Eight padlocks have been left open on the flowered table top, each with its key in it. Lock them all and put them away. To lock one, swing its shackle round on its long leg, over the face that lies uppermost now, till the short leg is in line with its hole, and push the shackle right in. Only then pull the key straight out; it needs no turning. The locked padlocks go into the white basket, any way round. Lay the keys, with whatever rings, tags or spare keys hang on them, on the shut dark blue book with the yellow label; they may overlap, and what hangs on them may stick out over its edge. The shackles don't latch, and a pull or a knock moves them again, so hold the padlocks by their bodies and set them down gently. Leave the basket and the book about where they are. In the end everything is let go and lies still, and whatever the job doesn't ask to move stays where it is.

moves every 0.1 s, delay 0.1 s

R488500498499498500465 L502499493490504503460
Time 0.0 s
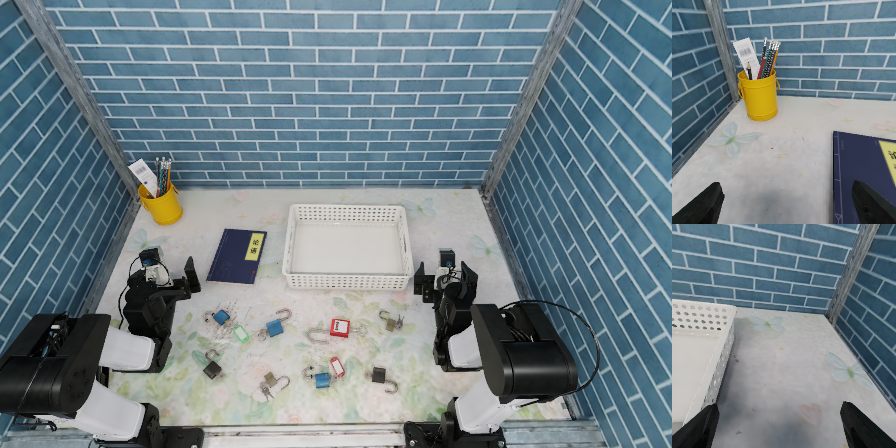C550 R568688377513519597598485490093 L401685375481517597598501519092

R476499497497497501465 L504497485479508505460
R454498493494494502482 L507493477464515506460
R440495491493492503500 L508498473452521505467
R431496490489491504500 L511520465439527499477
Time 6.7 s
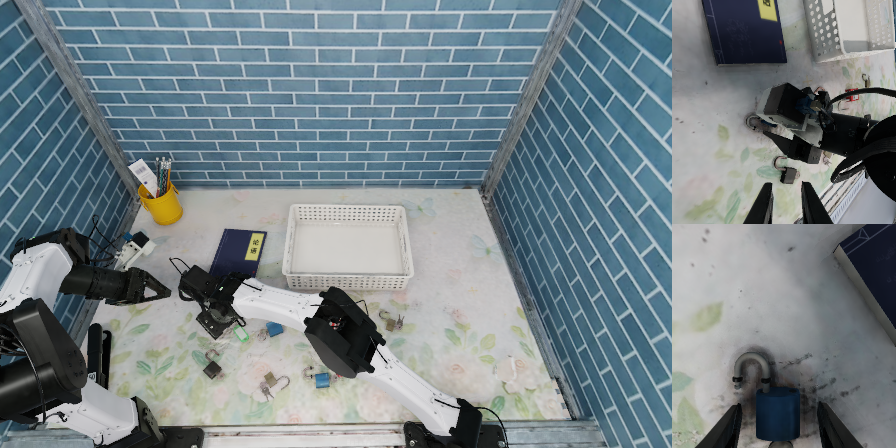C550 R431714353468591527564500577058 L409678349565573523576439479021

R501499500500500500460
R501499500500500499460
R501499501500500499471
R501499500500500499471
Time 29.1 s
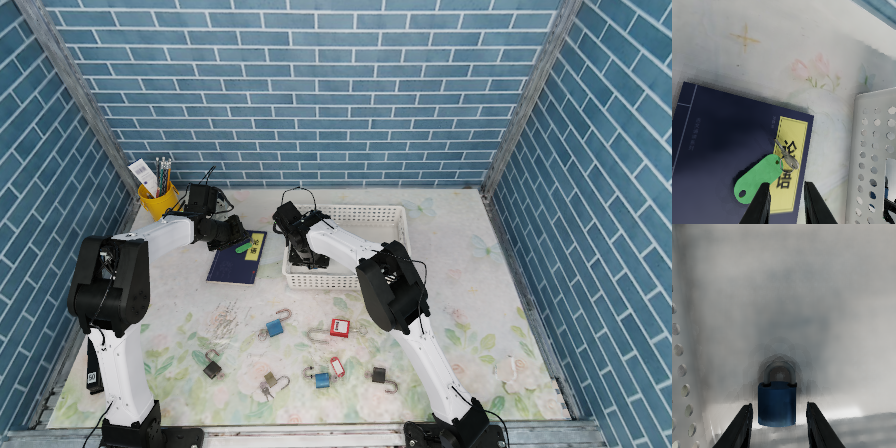C550 R487710395504592538599501487042 L437702408534580549588454513025

R506510499498501498500 L503506508
R506510498498501498500 L503507507
R505510498498501498500 L503507504
R504509497498501498500 L503504502
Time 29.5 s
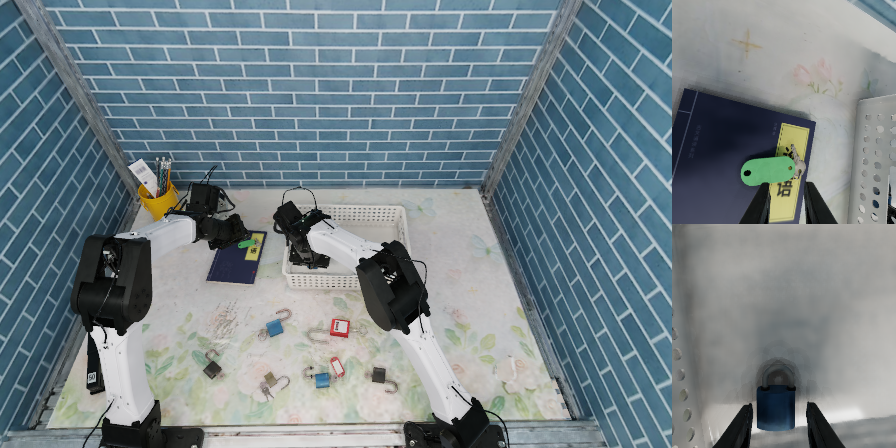C550 R487711395505592538599501486042 L437703409533580549588455514025

R503506497 L502500502
R502502498 L500498502
R502499498 L500499502
R501499499
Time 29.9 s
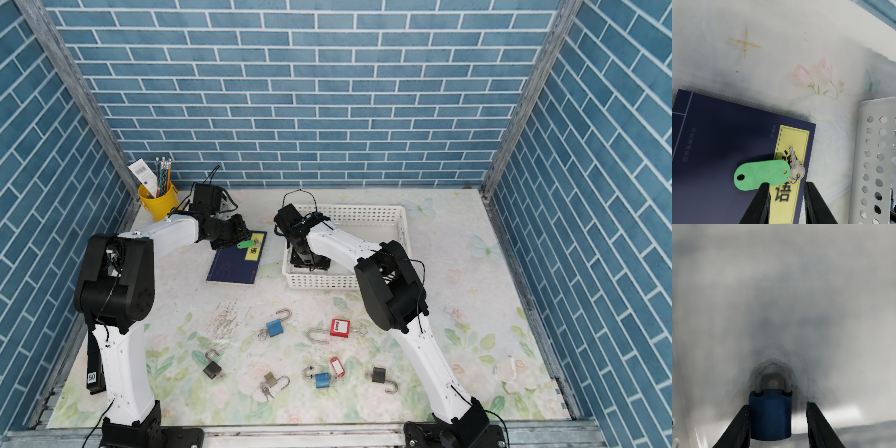C550 R488713395506593537599499486042 L438704410532581550588456515025

R501499499
R500498499
R500498500
R500498500
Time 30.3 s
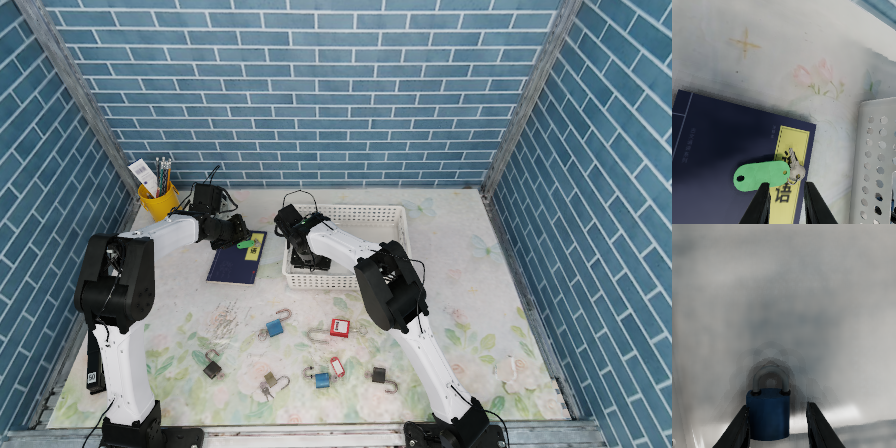C550 R488713394507593537599498486042 L438704410532581550588456515025

R500498500
R500498500
R500498500
R500498500
R500498500
R500498501
R499497501
R499497501
R499497501
R499497501
R499497501
R499497501
R499497501
R499498501
R499497501
R499485501
R499473501
R499449501500499500516
R498430500500498501516
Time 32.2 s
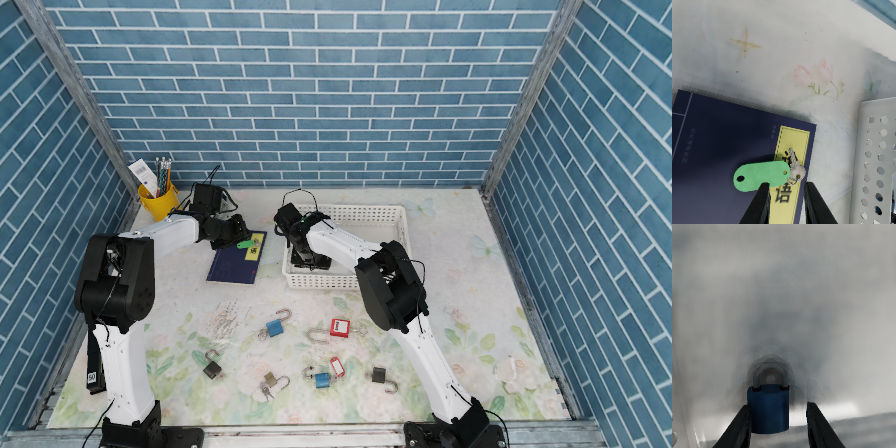C550 R488709395507593536599498486050 L438704410532581550588456515025

R493428489499493500509
R489438476497489498500
R479463453494483496500
R464479438493478496500
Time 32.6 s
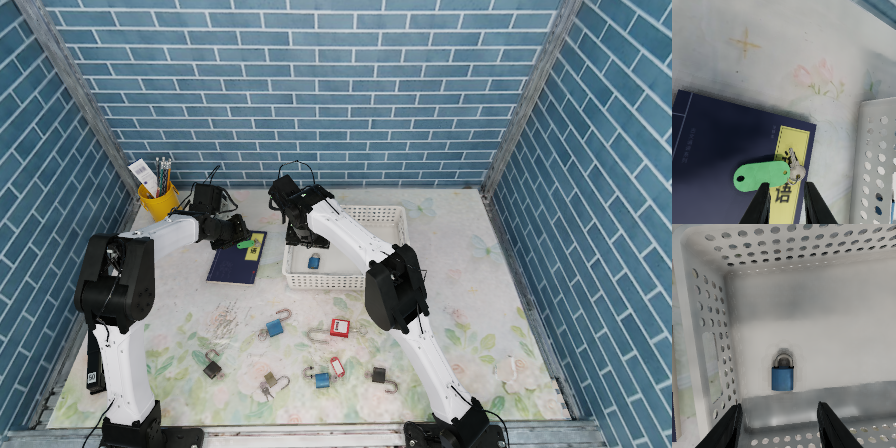C550 R486688394504592539599501489058 L438704410532581550588456515025

R450493424493472496500
R443501421493469498500
R443506423494468499500 L496488494
R442506428495468501500 L493477489
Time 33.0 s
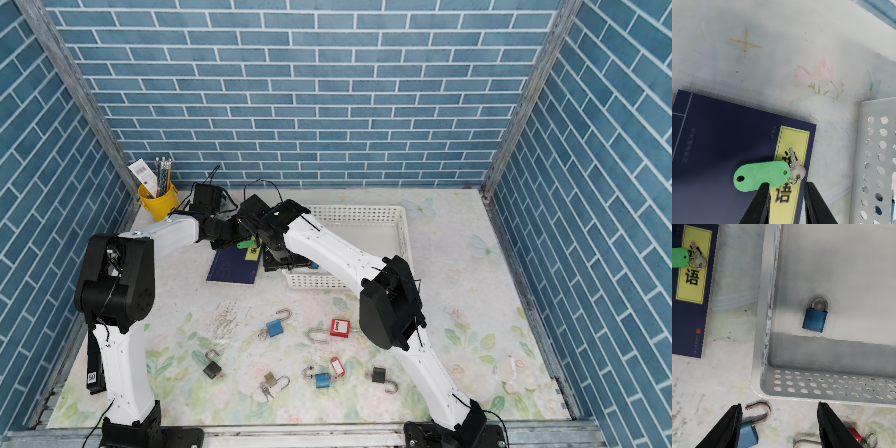C550 R471687370499594533598495517058 L438704410532581550588456515025

R441505431496467502500 L487454478501502498495
R440503430496466502500 L483429469503503497495
R440504428496466502500 L486414458507508493500
R440507428495467501500 L494415449509513490500
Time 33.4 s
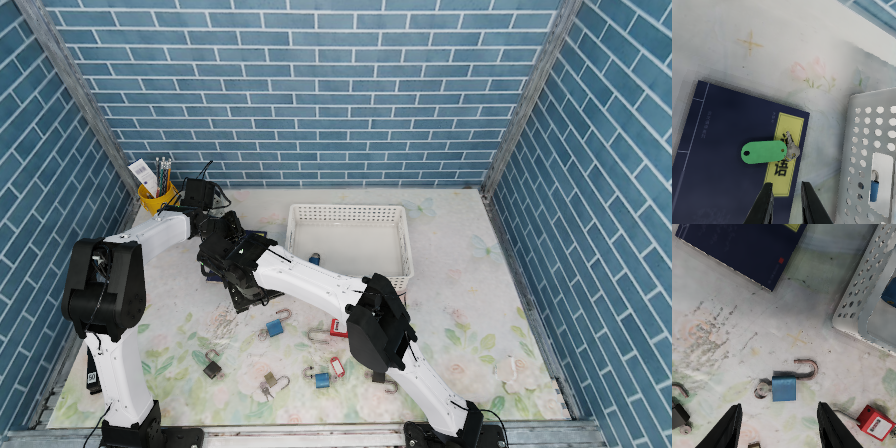C550 R456689352491595529590495544058 L435693405533580550588454515021

R440512430495469501500 L517438436508519488500
R444523430494471498500 L536457429507523486500
R459536440494476495500 L550473429506523486500
R470542450495480494500 L556476434508522487500
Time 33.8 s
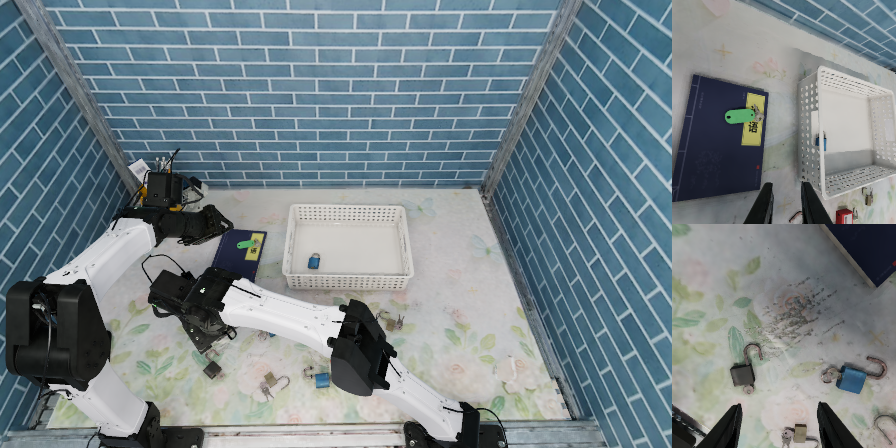C550 R435689329479595523572499570058 L439672387550570552582443498021

R486544469495485495500 L550477449509518489500
R492542483496488497500 L538477462509513490500
R494532491497491499500 L521481480507507493500
R492517493498493501500 L511487489505504495500
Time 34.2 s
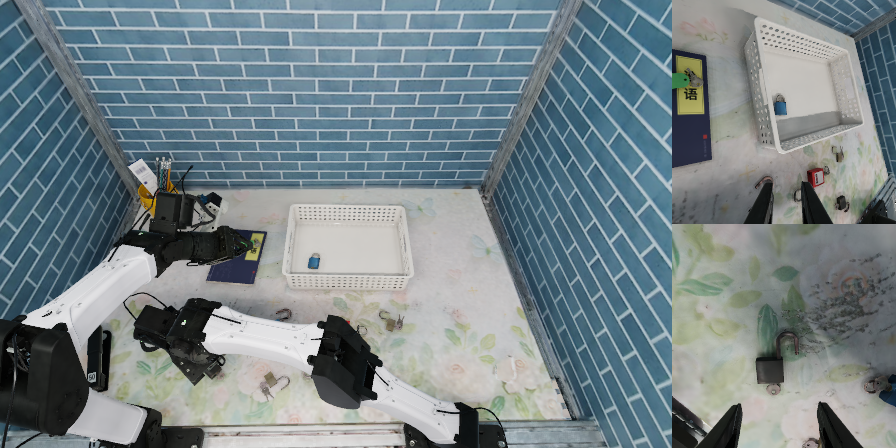C550 R434700322483597519564496576058 L452668374562563547577438483021

R488503495498495504500 L505491494503502496500
R490501495498496503500 L503493494502502497500
R493502494498496502500 L503494494502502497500
R493502494498496502500 L503494493502502497500
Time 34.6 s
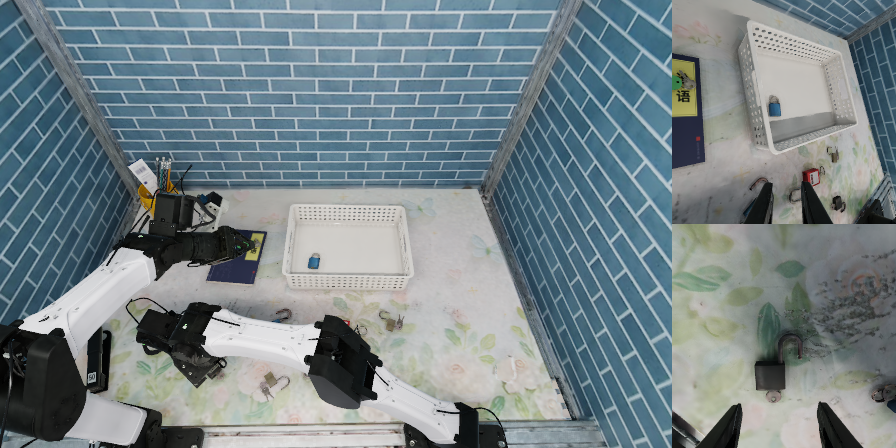C550 R433702322483597519563496578058 L453667374563561547575437482021

R494502495498497502500 L502494494502502498500
R496502497498498501500 L502494496502502498500
R498503498 L501496499
R499503499
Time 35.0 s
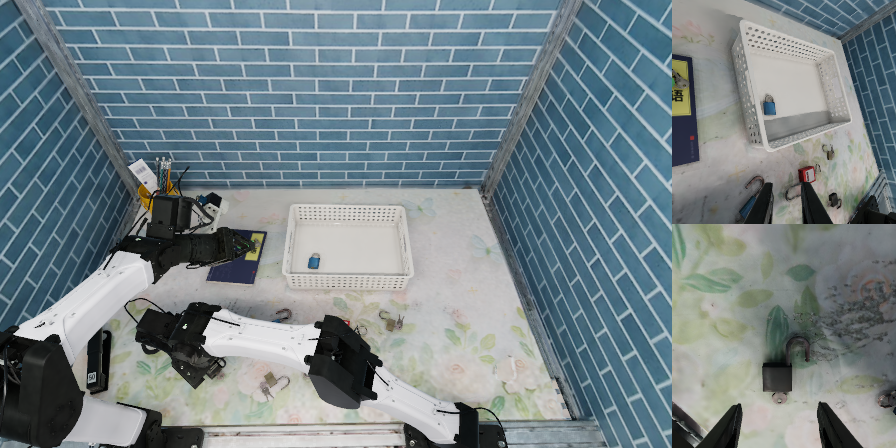C550 R432702321480597516561499579058 L453665373565559547573435479021

R500503500
R500503500
R501504500
R502505500
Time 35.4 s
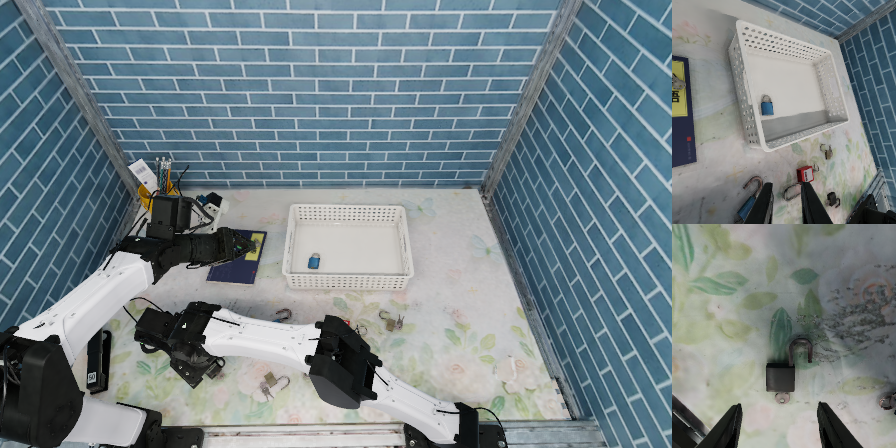C550 R431701321479596516561500580058 L453666373566559547573435479021

R502505500
R502504500
R502502500
hold
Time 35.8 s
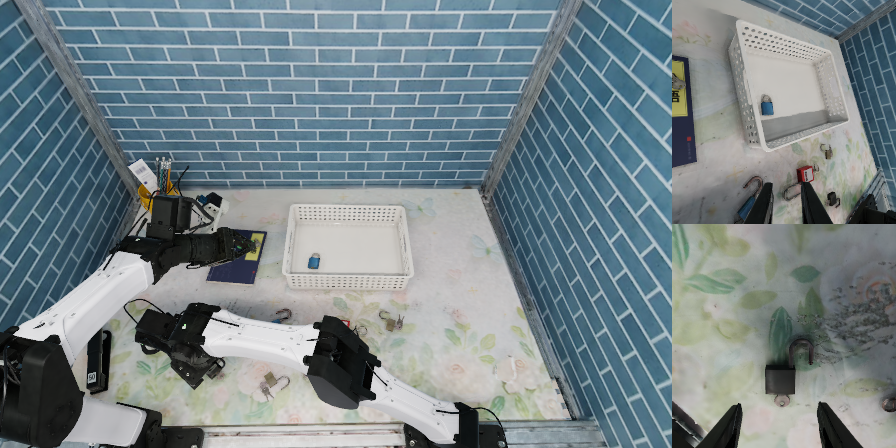C550 R431703321480597516561499580058 L453666373566559547573435479021

hold
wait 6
R500507500
R501516499499501499500
R502525499499502498500
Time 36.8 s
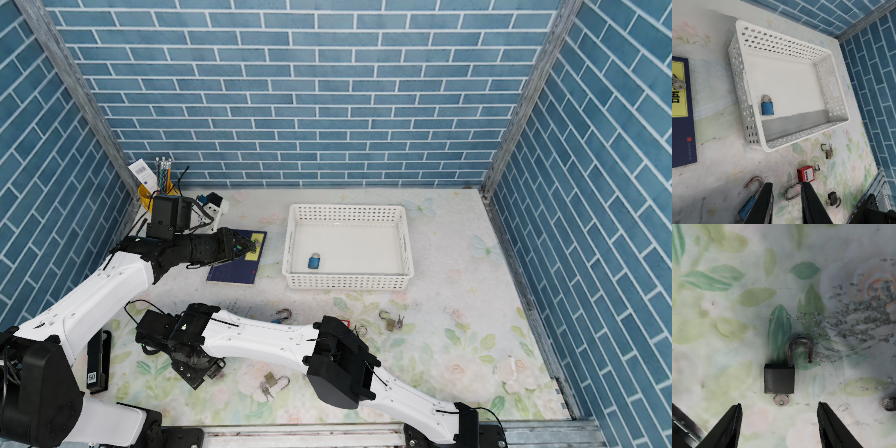C550 R432704321481597516561499580058 L453666373566559547573435478021

R501530499498502498500
R500531499
R500531499
R501524498
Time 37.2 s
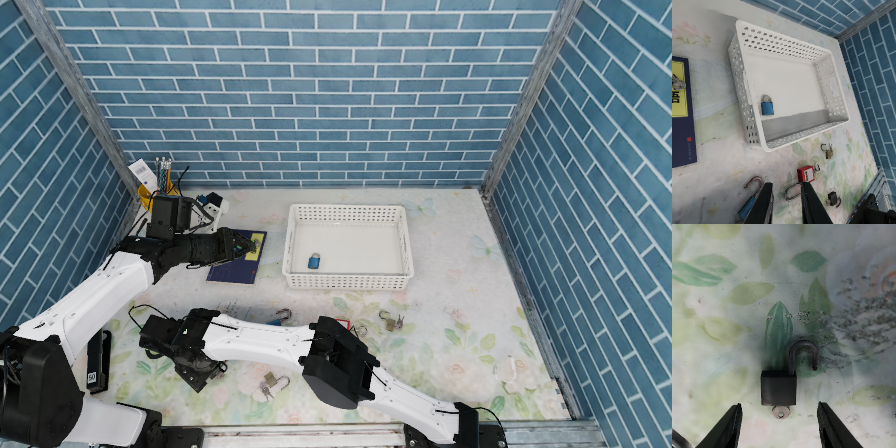C550 R432710321483597515561498579058 L453666373566559547573435478021

R500517498
R500512498
R500511498
R501511498
